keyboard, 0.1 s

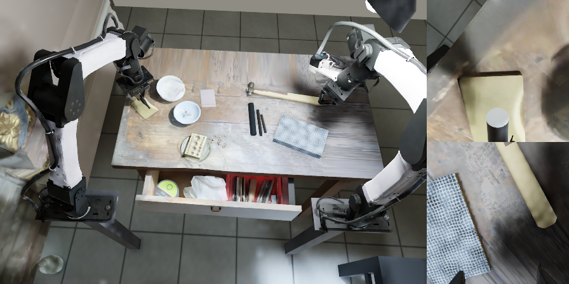R 351 751 542, -23 96 18, 66 1 76, 50. L -238 830 593, -1 100 -1, 77 1 64, 13. Camera 886, 1 89 45, 100 -1 0

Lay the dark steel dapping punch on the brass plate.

L> f4 x6
